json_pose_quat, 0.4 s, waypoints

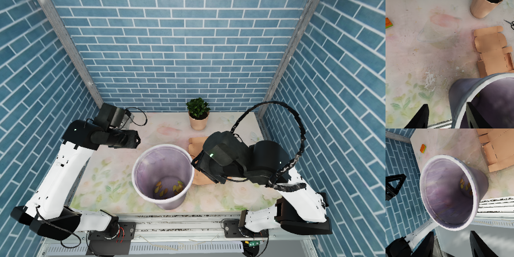R 125 -77 390, 38 52 -76, -26 -73 -63, 44. L 276 188 321, 49 -20 -85, -11 -98 17, 44. Camera -125 -45 883, 64 -2 -77, -1 -100 2
{"right": {"position": [0.125, -0.077, 0.390], "rotation": [0.315, -0.919, 0.190, -0.143], "gripper": 0.044}, "left": {"position": [0.276, 0.188, 0.321], "rotation": [0.096, 0.960, -0.033, 0.260], "gripper": 0.044}}

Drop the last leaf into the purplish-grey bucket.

{"right": {"position": [0.131, -0.068, 0.393], "rotation": [0.331, -0.911, 0.196, -0.149], "gripper": 0.045}, "left": {"rotation": [0.096, 0.960, -0.033, 0.259], "gripper": 0.045}}
